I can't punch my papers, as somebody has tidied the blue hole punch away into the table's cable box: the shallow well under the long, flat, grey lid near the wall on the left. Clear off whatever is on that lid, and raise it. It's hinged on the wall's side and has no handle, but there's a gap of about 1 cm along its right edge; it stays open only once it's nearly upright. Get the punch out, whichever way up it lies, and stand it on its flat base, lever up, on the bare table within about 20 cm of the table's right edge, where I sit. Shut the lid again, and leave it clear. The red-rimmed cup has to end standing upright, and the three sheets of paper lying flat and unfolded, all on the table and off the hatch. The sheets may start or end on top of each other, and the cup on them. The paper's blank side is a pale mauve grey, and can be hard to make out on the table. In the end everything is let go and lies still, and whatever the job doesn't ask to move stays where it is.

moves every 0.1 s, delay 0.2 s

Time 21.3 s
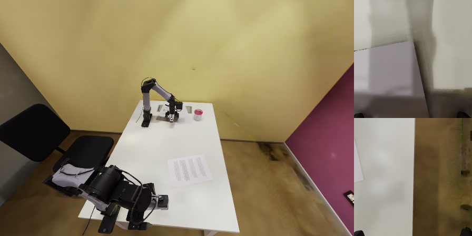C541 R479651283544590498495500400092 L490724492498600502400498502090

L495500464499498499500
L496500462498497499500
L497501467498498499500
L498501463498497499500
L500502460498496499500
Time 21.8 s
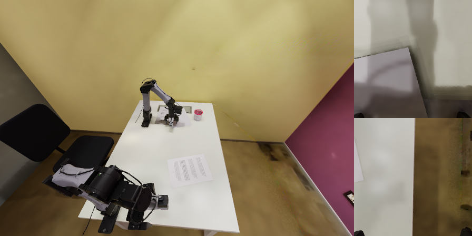C541 R479651283544590498495500400092 L488724478499600503400499503090

L501501464498497499500
L502501461498498499500
L502501458498497499500
L503501462498498499500
L502501461497498500500
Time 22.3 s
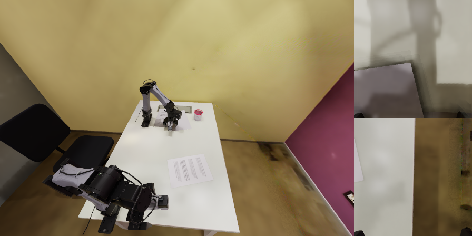C541 R479651283544590498495500400092 L487725464500600503400500503090

L502501463497497500500
L502501462497497499500
L502501470497498499500
L502501474497497500500
L503501475497497500500
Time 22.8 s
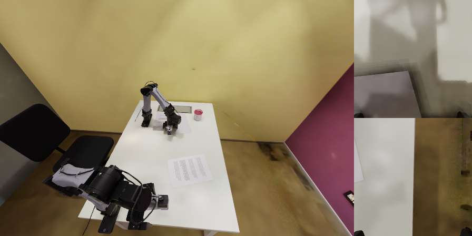C541 R479651283544590498495500400092 L487725455500600504400500503090

L503500473496498499500
L502500474496499499500
L502500477496499499500
L503501478496499499500
L503501478496499499500
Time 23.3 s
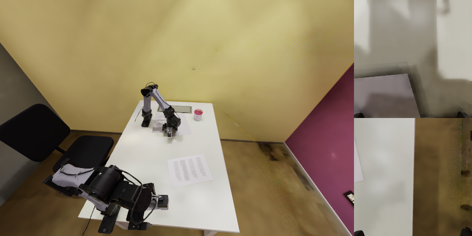C541 R479651283544590498495500400092 L486725450500600504400500501090

L503501478496500499500
L503501479496500499500
L504501481496500499500
L504500484496500499500
L504500485496500499500
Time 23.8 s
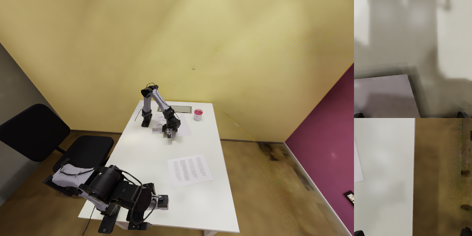C541 R479651283544590498495500400092 L486725447500600504400500500090

L504500485496500499500
L500500500500500500500
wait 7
L500487500
L500473500
L501458506500497499500
L502446511501494497500
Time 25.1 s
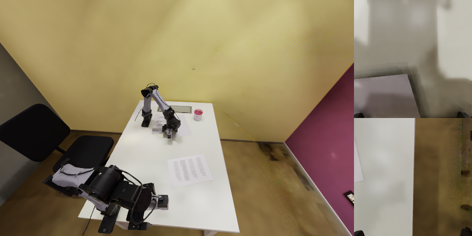C541 R479651283544590498495500400092 L486724447498600505400498500090

L504452533503483494494
L506463554506473491494
L507478573509464490491
L504489581512461490494
L503492581513461489490
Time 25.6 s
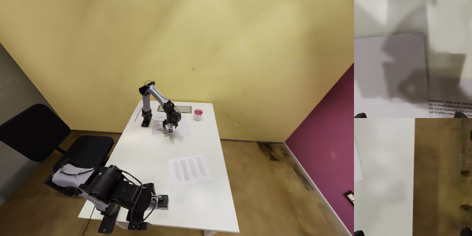C541 R479651283544590498495500400092 L488712456502600504402503480082

L506491579513461488493
L509490578514461486491
L511490578514461485494
L511491578514461485491
L513490577514461483493
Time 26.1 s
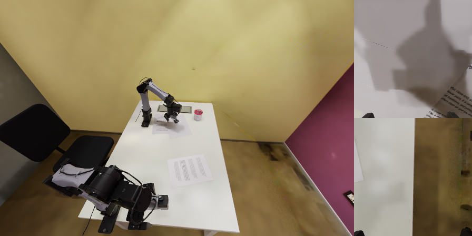C541 R479651283544590498495500400092 L489712485502598517424513436068

L515489577515462483490
L515488577516462483494
L514492577516463484492
L514496577516465485494
L515506564514475488500
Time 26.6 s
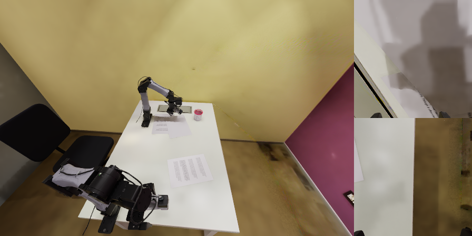C541 R479651283544590498495500400092 L490712512501596529466528410053

L516513551512484490500
L516511537511492491500
L513509529510495493500
L508503523509497495500
L505499519509498496500
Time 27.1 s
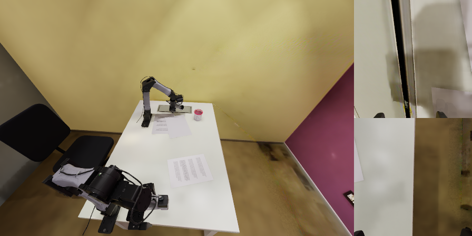C541 R479651283544590498495500400092 L493718526500594534488534407050

L503496517508498497500
L501496515508498498500
L501495515508498498500
L501495515508498498500
L500496513507498499500
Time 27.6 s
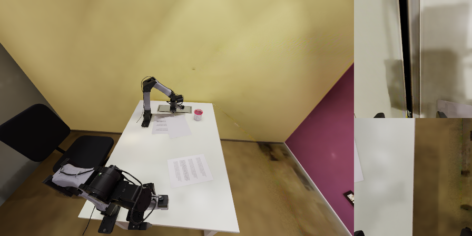C541 R479651283544590498495500400092 L494719527502593535490535407050

L500496510505499499500
L500497506503500499500
L500498503
L500498500
L501498499
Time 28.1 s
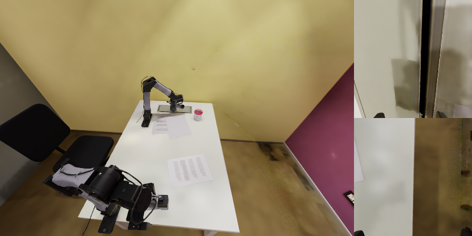C541 R479651283544590498495500400092 L494719531502591541491541409050

L501498499
L501498499
L501498499
L501498499
L501498499
L501498499
L501498499
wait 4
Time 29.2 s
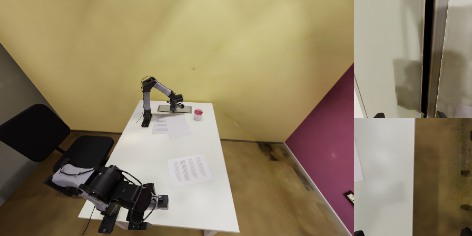C541 R479651283544590498495500400092 L494718531503591541491541409050

L500506503
L501512506500499501500
L501511506
L500515506
L499519506
L498519505
L497519506499500503500
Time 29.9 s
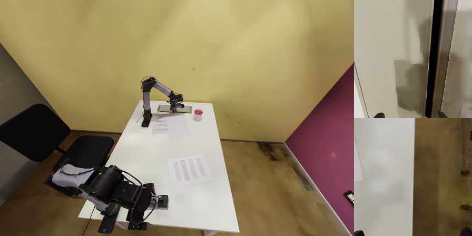C541 R479651283544590498495500400092 L495719533505591542493542410050

L498517507
L498517507
L499518507499500503500
L499518507498500503500
L498518507498500503500
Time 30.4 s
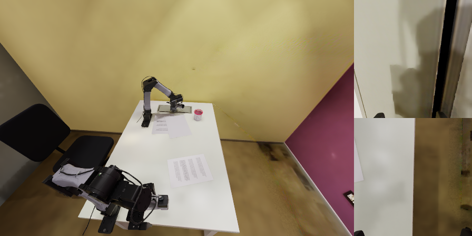C541 R479651283544590498495500400092 L495721535505590543493543410050

L498516505498500503500
L499514502498500503500
L499513502
L499512502
L499512502
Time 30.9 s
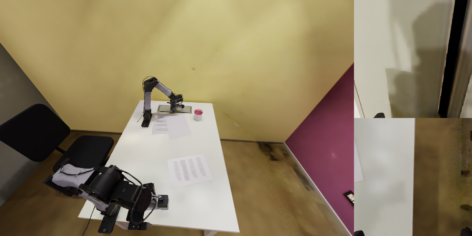C541 R479651283544590498495500400092 L495723537504591542492542410050

L499512502
L499509502
L501504500
L501502498
L501501498
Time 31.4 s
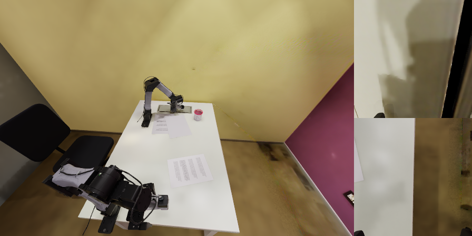C541 R479651283544590498495500400092 L494725538502591542493542409050

L501501498
L500501498
L500501498
L500500498
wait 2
L500494501503500500500
L500488504506500500500
L501478506509500499500
L501469508512500499500
L501457514512500498500
L502446519512499497500
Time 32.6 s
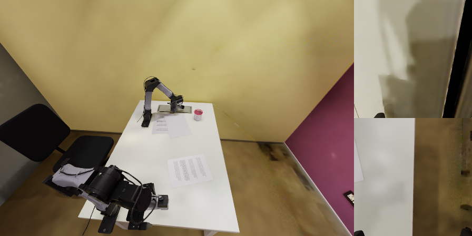C541 R479651283544590498495500400092 L495725538501590544491544410050

L504440530510499496500
L504438540508498496500
L504443547506497496500
L504447554507497495500
L505453558509496495500
